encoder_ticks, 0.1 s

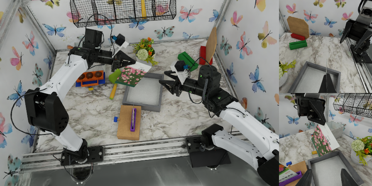R joints 24 45 34 -4 -28 -7, 234 -111 280, 58 79 -21, 81 -59 0, 49. L joints -21 96 86 -35 64 34, 317 23 308, -4 -95 -32, -99 0 11, 0. Camera -170 22 860, 51 -3 -86, -9 -100 -3
2325,2564,2439,2006,1726,1967,49,1805,3139,3021,1652,2780,2440,0

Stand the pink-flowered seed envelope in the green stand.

2327,2563,2425,2017,1743,1976,50,1807,3128,3006,1694,2758,2461,0
